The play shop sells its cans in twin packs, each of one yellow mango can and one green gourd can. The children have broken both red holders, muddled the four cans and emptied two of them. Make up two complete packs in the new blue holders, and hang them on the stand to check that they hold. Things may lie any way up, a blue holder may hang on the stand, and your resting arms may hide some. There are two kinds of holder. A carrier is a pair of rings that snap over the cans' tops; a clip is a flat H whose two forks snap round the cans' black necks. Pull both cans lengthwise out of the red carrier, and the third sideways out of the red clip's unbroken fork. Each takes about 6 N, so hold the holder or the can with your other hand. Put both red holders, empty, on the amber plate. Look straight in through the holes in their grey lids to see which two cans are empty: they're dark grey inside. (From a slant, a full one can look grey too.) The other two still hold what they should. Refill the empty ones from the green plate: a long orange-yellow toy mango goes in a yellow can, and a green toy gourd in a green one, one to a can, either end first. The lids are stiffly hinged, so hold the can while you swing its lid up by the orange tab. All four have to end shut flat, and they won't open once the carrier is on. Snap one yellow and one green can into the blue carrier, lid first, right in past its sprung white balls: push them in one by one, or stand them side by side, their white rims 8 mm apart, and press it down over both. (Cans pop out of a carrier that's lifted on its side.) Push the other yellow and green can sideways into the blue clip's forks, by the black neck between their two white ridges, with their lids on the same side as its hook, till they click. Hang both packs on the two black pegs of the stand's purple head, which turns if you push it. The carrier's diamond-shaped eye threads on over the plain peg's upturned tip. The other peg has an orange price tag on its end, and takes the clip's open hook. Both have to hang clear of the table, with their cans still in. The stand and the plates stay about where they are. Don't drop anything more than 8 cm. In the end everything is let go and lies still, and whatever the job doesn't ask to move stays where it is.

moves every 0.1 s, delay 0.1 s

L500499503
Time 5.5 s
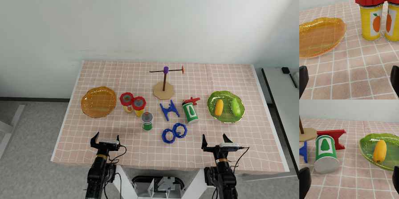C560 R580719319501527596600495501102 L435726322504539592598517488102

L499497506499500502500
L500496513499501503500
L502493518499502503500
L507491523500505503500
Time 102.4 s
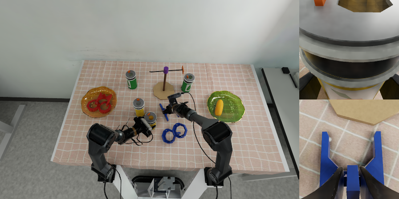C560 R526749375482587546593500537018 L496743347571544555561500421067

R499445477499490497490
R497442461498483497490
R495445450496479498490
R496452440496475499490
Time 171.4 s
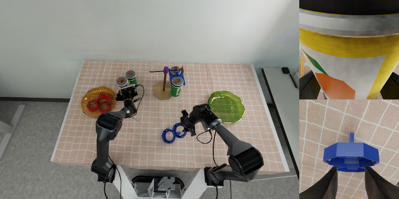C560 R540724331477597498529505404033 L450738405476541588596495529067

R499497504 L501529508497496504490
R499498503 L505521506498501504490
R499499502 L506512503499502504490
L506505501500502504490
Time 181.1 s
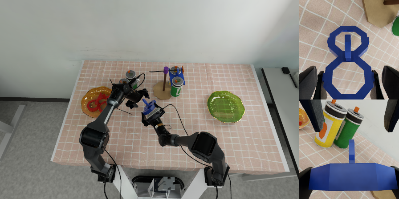C560 R492724363462522590578455544092 L484714368542589518578455542080

R499492502
R499493501
R498495500
R498496500
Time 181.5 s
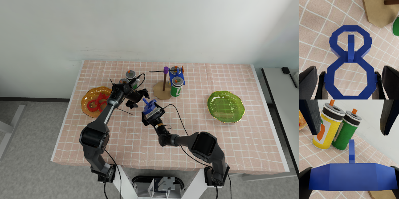C560 R492723364462520590578454543092 L484714368542589518578455542080

R498496500
R499497500
R499497500
hold
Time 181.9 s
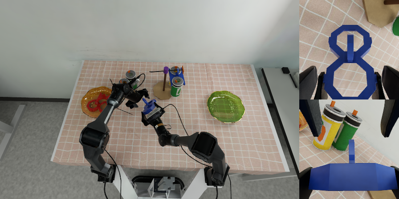C560 R492723363462520590578454543092 L484714368542589518578455542080

hold
hold
hold
hold
L500500500500500500460
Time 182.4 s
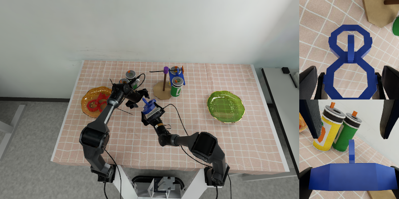C560 R491722363462519590578454543092 L484714368542589518578455542080

L500500500500500500460
L500500500500500500468
L500499500500500500487
hold
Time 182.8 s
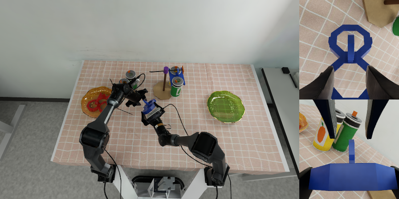C560 R491722363462519590578454543092 L484714368542589518578455542036

hold
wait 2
L505510502500501499500
L510520503
L512526505
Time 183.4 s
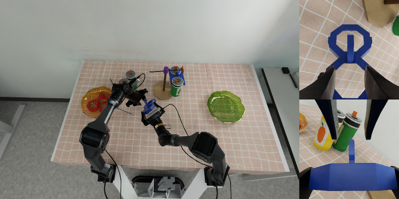C560 R491722363462519590578454543092 L485715369542589518578454543034

L513528504
L512526504
L512524504
L508517502
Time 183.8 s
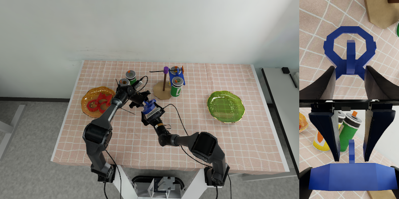C560 R491722363462519590578454543092 L488722370543589517578454543034

L504510500
L502505499
L501504499
L501504498
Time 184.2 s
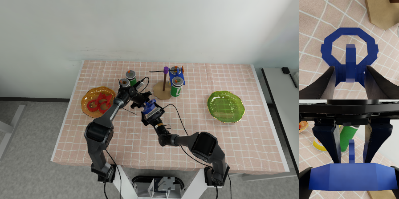C560 R491722363462519590578454543092 L490725371543589518578454543034

L501504498
L501503498
L501502499
hold
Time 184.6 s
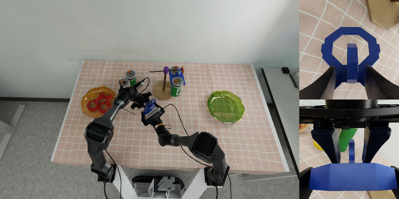C560 R491722363462519590578454543092 L490726370543589517578454542034

hold
hold
L500500500500500499466
L500500500500500499466
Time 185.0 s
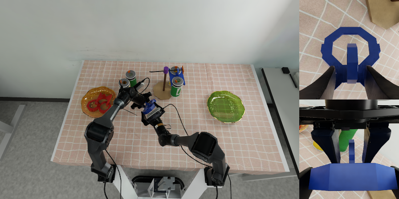C560 R491722363462519590578454543092 L490727370543589518578454542027

L499499500500500500481
L499499500500500500492
L499499500500500500492
L499499500500500500492
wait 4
R500500500500500500514
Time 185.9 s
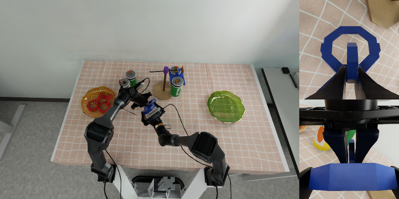C560 R491722363462519590578454543092 L490727370543589517578454542009

R500500500500500500511
R500500500500500500509
R501502500
R501504500
